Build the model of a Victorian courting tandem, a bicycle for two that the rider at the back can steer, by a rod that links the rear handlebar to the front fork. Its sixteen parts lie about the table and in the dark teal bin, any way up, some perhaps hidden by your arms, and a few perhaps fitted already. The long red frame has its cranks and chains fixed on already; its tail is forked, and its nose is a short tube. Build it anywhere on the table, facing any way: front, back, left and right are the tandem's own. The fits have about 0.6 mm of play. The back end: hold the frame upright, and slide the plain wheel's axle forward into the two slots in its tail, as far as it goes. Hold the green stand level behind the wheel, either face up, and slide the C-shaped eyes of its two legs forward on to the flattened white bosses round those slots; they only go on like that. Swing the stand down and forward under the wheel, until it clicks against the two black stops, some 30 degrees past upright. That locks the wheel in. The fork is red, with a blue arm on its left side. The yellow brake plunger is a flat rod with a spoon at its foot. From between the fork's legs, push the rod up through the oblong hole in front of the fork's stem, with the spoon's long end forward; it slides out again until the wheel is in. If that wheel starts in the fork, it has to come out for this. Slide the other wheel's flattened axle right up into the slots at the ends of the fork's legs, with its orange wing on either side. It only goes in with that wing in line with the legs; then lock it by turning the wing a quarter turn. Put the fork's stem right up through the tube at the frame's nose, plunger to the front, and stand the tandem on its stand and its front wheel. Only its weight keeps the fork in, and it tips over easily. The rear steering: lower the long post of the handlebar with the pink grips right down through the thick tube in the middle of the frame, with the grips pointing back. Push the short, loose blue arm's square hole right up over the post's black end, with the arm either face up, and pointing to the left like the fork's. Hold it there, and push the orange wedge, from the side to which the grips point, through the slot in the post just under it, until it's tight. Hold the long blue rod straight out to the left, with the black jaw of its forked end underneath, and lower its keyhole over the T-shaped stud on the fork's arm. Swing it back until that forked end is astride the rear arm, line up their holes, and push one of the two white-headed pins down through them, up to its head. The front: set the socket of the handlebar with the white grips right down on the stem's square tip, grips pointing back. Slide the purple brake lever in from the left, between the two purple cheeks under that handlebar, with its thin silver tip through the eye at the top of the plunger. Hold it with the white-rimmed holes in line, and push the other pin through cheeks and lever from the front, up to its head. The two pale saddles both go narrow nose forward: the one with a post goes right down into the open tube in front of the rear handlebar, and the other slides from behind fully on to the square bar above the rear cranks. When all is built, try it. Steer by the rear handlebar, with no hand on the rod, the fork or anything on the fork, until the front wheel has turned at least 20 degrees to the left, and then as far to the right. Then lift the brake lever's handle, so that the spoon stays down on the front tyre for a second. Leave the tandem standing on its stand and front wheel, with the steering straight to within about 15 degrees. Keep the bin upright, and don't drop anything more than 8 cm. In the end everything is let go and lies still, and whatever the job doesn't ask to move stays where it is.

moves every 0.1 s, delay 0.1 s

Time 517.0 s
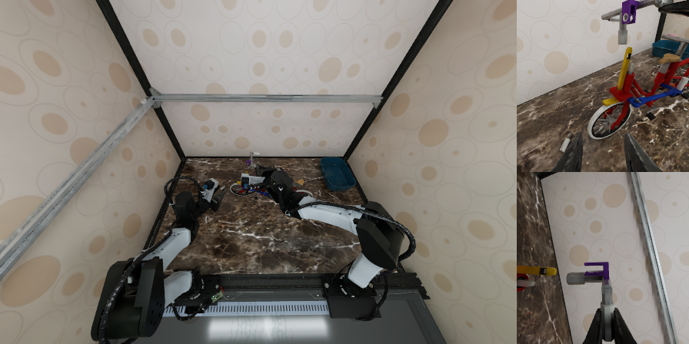C550 R496633366453506588518403516011 L460655351554519582582510444038

R508493473515513505490
R507495471513512505490
R509493481510510505490
R511499490508510505490
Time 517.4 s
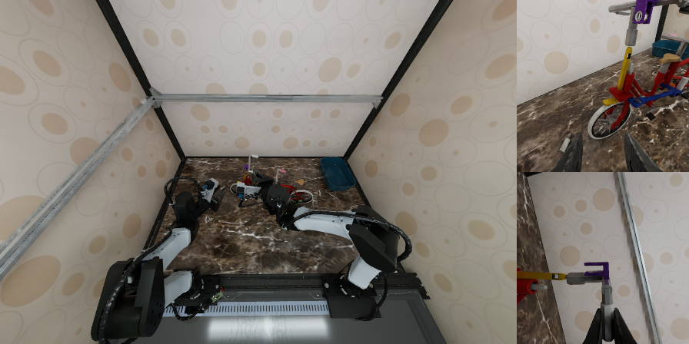C550 R494633357458495591520402504011 L460655351554519582582510444038

R511507496506509505490
R511511498504507503490
R509513498502506502490
R507509497502504503490
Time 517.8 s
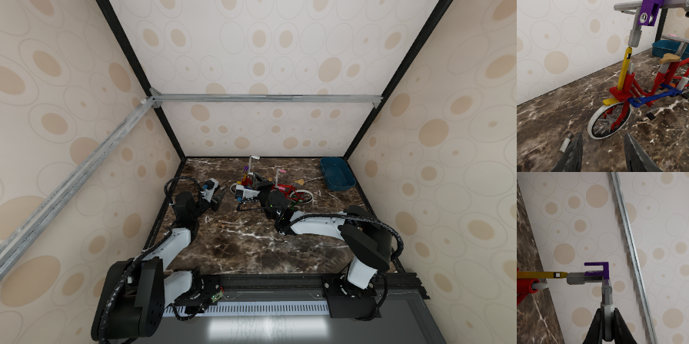C550 R495635357462491592522402499011 L460655351554519582582510444038

R506510497502504502490
R506512498501504502490
R505514498501504501490
R505516498500503500490
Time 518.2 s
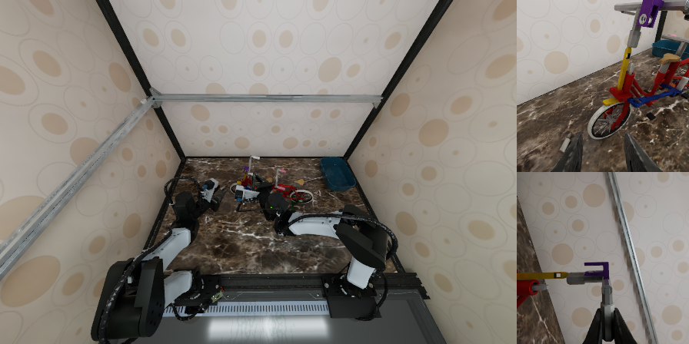C550 R495635357463488592524403497011 L460655351554519582582510444038

R504518498
R505518498499503498490
R505518497499503498490
R505517497498503497490
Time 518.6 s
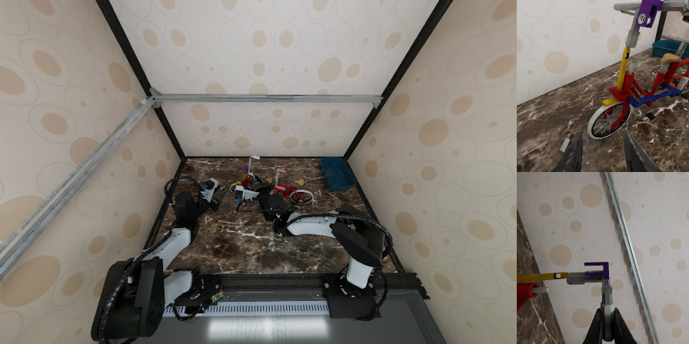C550 R495636357464486592526404496011 L460655351554519582582510444038

R505518497498503497490
R505517498498502497490
R505517498498502497490
R504516498498502497490
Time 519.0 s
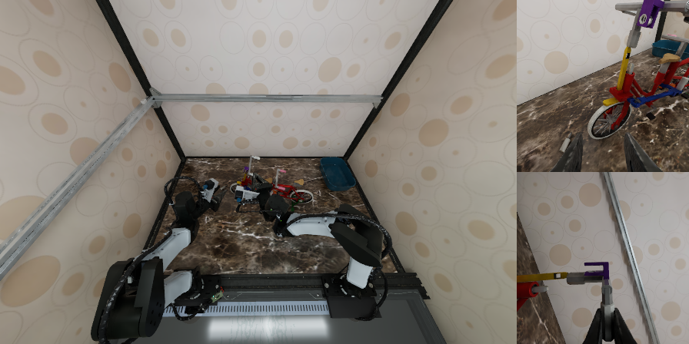C550 R496636357465485592527404495011 L460655351554519582582510444038

R502515499498502496490
R501515500497502496490
R501514502497501495490
R501513502497501495490
